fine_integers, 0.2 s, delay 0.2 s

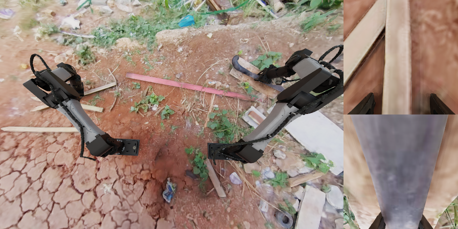R 504 -578 79, 40 8 -91, -85 41 -33, 37. L 347 731 4, -28 54 -80, 92 38 -7, 63. Camera 65 11 683, 23 1 -97, 4 -100 0
50361,-57758,7908,-15110,22943,-2137,3711,34706,73128,400,-14420,-20934,-4044,6309

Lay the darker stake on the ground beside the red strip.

50656,-57629,6375,-15084,22981,-2005,7628,33889,72671,-277,-14573,-20933,-3492,2324
